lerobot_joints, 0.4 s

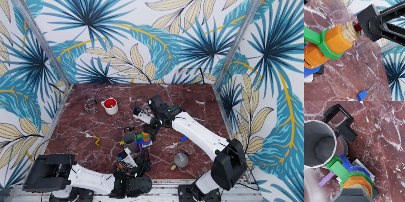R joints 38 87 74 -50 -13 -23, 268 -50 184, 20 45 -87, 90 -43 -2, 42. L joints -90 98 41 22 -71 -89, 159 -42 145, 94 -27 -20, 1 -58 81, 23. Camera -109 -65 883, 62 -1 -78, 0 -100 1
{"right_j1.pos": 38.0, "right_j2.pos": 87.1, "right_j3.pos": 74.5, "right_j4.pos": -50.4, "right_j5.pos": -12.8, "right_j6.pos": -23.2, "right_grip.pos": 44, "left_j1.pos": -89.9, "left_j2.pos": 97.7, "left_j3.pos": 40.8, "left_j4.pos": 22.0, "left_j5.pos": -71.3, "left_j6.pos": -89.3, "left_grip.pos": 25}

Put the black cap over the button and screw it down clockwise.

{"right_j1.pos": 38.1, "right_j2.pos": 86.9, "right_j3.pos": 73.2, "right_j4.pos": -47.3, "right_j5.pos": -12.4, "right_j6.pos": -22.7, "right_grip.pos": 29, "left_j1.pos": -89.9, "left_j2.pos": 97.7, "left_j3.pos": 40.8, "left_j4.pos": 22.0, "left_j5.pos": -71.3, "left_j6.pos": -89.3, "left_grip.pos": 25}
